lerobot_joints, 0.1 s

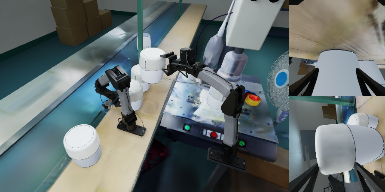R joints 60 108 117 -23 -5 88, 276 194 403, 41 88 -25, -11 -22 -97, 87. L joints 67 98 57 -68 36 -60, 169 467 63, 43 -47 -77, 73 68 -1, 92. Camera -615 -27 910, 70 28 -65, 36 -93 0
{"right_j1.pos": 59.7, "right_j2.pos": 107.9, "right_j3.pos": 116.9, "right_j4.pos": -22.7, "right_j5.pos": -4.7, "right_j6.pos": 88.1, "right_grip.pos": 95, "left_j1.pos": 66.8, "left_j2.pos": 97.7, "left_j3.pos": 56.8, "left_j4.pos": -67.6, "left_j5.pos": 36.2, "left_j6.pos": -60.0, "left_grip.pos": 100}

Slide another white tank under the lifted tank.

{"right_j1.pos": 59.7, "right_j2.pos": 107.9, "right_j3.pos": 116.9, "right_j4.pos": -22.7, "right_j5.pos": -4.7, "right_j6.pos": 88.1, "right_grip.pos": 84, "left_j1.pos": 56.8, "left_j2.pos": 93.8, "left_j3.pos": 51.8, "left_j4.pos": -60.3, "left_j5.pos": 41.5, "left_j6.pos": -70.5, "left_grip.pos": 100}
